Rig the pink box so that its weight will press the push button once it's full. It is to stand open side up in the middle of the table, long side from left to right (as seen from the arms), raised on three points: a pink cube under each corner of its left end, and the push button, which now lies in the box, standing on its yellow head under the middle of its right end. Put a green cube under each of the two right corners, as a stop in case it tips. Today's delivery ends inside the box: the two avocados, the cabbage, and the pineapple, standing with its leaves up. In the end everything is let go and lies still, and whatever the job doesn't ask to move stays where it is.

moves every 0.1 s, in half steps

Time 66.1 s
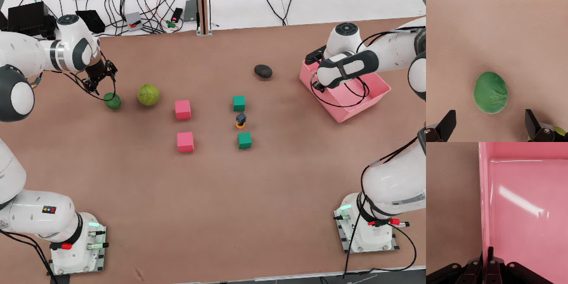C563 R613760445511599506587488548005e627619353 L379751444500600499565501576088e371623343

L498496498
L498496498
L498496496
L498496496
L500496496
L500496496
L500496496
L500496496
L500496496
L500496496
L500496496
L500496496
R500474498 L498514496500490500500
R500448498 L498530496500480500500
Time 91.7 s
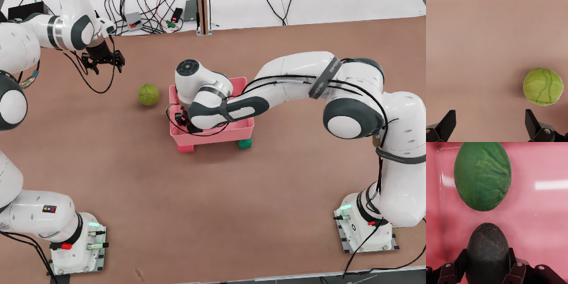C563 R476754397500600500600500508056e578641352 L390730447500600500600500508089e372619337

hold
hold
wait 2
R502500498500500500521 L524510502
R502500498500500498521 L546520503
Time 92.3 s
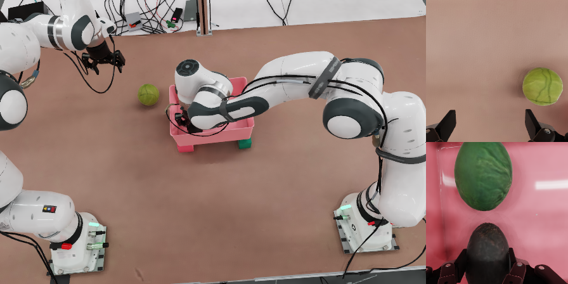C563 R476754396499600500600501508058e578641352 L391730447500600500600500508089e372619337

R502500498500500498521 L584538507
R502500498500500498516 L612556511
R502470500 L623566520
R502442500 L625570526
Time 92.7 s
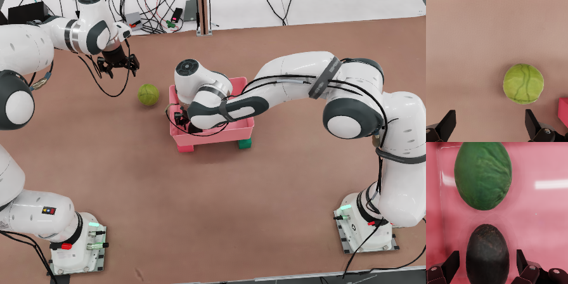C563 R476753396500600500600500508076e579640352 L406735445500600499600500508089e375621340

R532404506 L604562529
R561372510 L588554530
R611366515 L564540528
R649372514 L548530525
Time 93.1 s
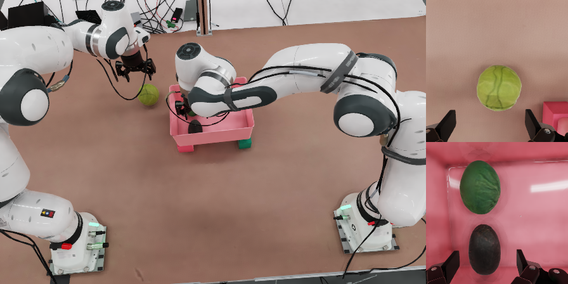C563 R480737400500600501600500507076e585634350 L419742447500600498600500508089e380625346

R684396512498496500513 L529520522
R702418509498496500513 L517514519
R710434506500496500513 L509510517
R710444504 L507510514
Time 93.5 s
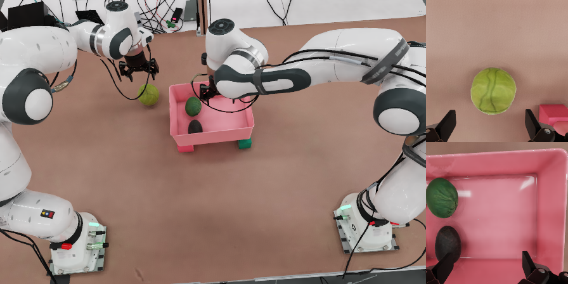C563 R505724406501600500600499507089e600621343 L421743448500600499600500508089e381627347

R706448503 L507510510
R704448507 L505508508
R702448509 L502506504
R700448509 L498502504
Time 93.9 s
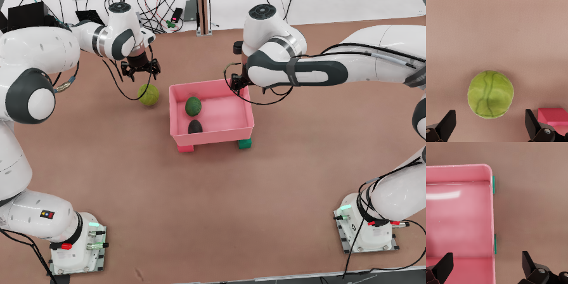C563 R532717411502600500600498508089e615613332 L422745449500600500600500508089e381627348

R698448507
R696446505
R692446504
R688448502500498506500
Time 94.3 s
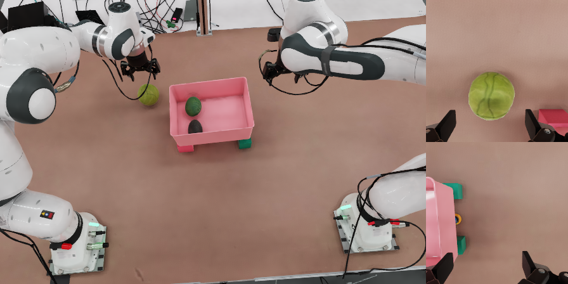C563 R556710415503600500600497508089e624610322 L421744450500600500600500508089e381628348

R676452501500498506500
R666456499500498506500
R642464497500498506500
R625470496
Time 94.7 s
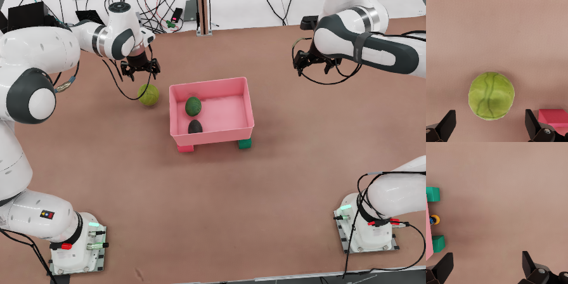C563 R583702419501600499600499506089e632610313 L421744450500600500600500508089e381628348

R599478492
R581484491
R553492487
R535496484502494500500
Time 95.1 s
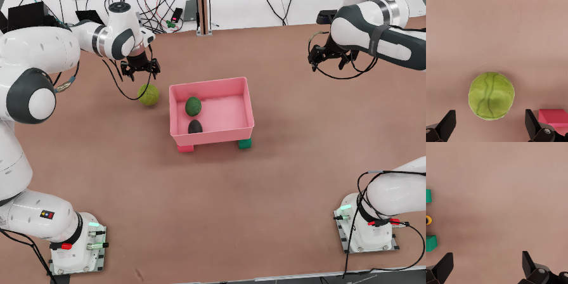C563 R592699421500600499600500506089e634610310 L421744450500600500600500508089e381628348

R521500481502494500500
R519502481
R517502483
R517502483
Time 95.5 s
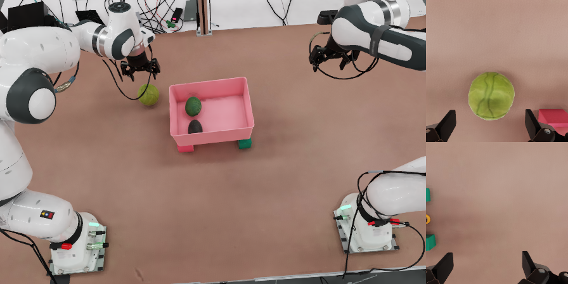C563 R593699420500600499600500507089e635610310 L421744450500600500600500508089e381628348

R515500485
R511498489
R504498494
hold
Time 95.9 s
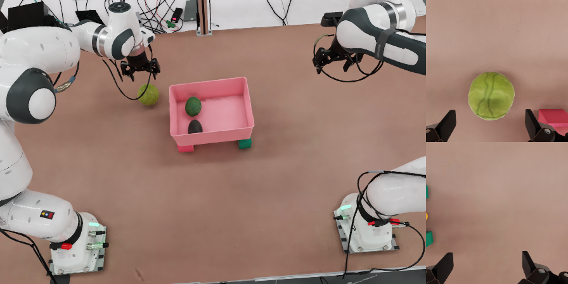C563 R596699418500600499600500508089e636610307 L421744450500600500600500508089e381628348

R494502504
R494504506
R495504508
R497502508
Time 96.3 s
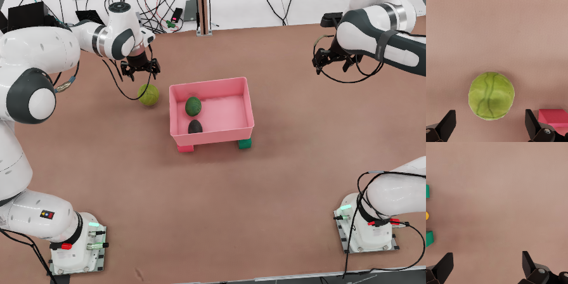C563 R595699418500600500600500509089e637610306 L421744450500600500600500508089e381628348

R500502506
R500502506
R498502504
R498502504
R498502504
R498502504
R498502504
R498502504
R498500504
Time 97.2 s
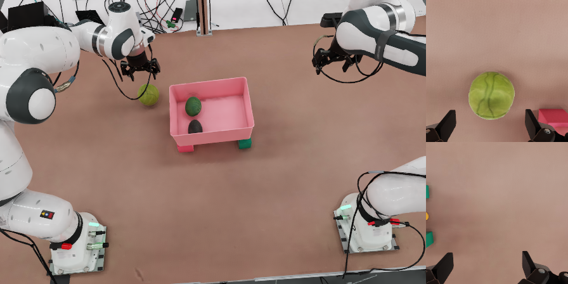C563 R595699418500600500600500509089e636610307 L421744449500600500600500508089e381628348

R498498504
R498496502
R498494502
R498496502
